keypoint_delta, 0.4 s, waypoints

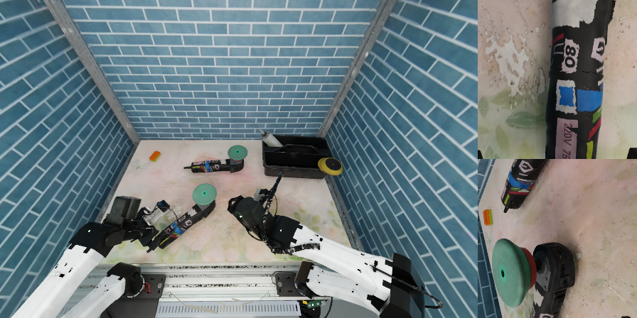R 3 628 284, -43 63 65, 60 74 -31, 70. L -291 681 229, 28 88 39, 74 6 -67, 93. Camera 798, 1 77 64, 100 -1 0

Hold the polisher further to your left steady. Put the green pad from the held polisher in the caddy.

R459497493496476503461486498 L503512494501499481510509490
